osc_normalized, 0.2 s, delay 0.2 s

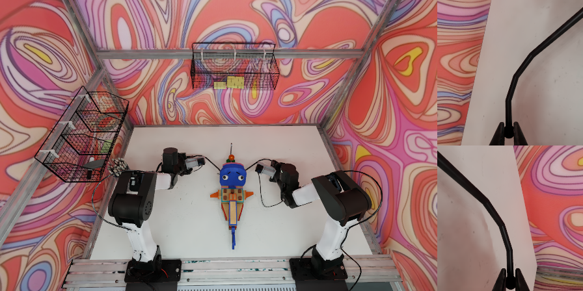R 439 -209 68, 94 7 -34, 34 -24 91, 10. L 467 193 72, 77 -40 -50, -61 -23 -76, 10. Camera -116 69 891, 63 -1 -78, -1 -100 0

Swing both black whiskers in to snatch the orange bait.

[0.108, 0.100, -0.007, 0.005, 0.008, 0.199, 0.91, 0.085, -0.099, -0.003, -0.001, 0.001, -0.181, 0.91]
